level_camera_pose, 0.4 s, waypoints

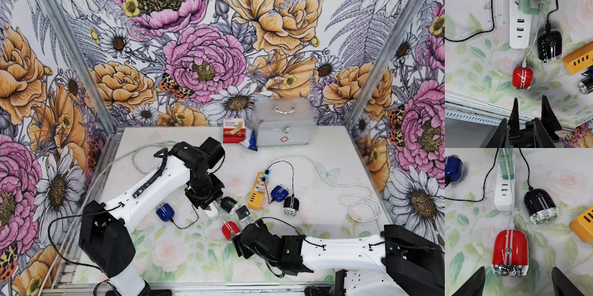R 61 807 322, -43 66 61, 83 2 55, 72. L -32 707 369, 25 97 -4, 78 -17 61, 29. Camera 881, 0 76 65, 100 0 0
R515702330457566561583502555072 L492677342525597496578483561029

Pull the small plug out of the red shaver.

R507715335458565563584502555072 L491677340524597493578485561028
